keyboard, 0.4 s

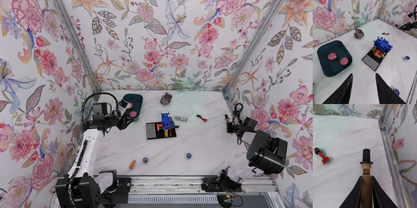R 523 815 490, 4 63 78, 100 -6 -1, 22. L -151 649 428, 60 56 57, 72 -8 -69, 51. Camera 882, 1 77 63, 100 -1 0

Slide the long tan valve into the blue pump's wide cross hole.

R> a17 r16 w14 i4 q6 l3 x22 L> d34 r27 w18 k3 e4 l3
